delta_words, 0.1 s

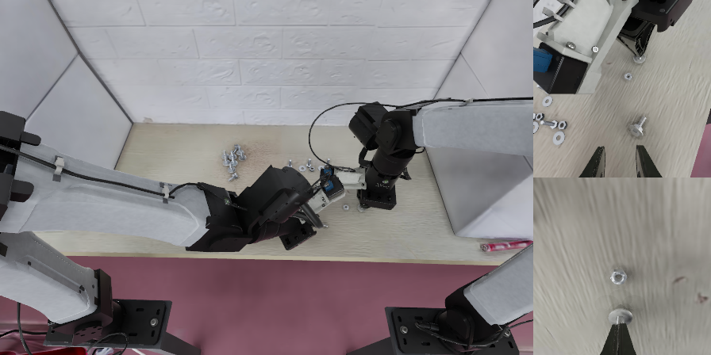R 217 539 327, -1 100 1, 20 -1 98, 3. L 83 488 277, 61 64 47, 44 22 -87, 26. Camera 569, -1 80 60, 100 1 0

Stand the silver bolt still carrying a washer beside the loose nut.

R right 7 down 2 away 1 tipright 1 close 3 L open 1
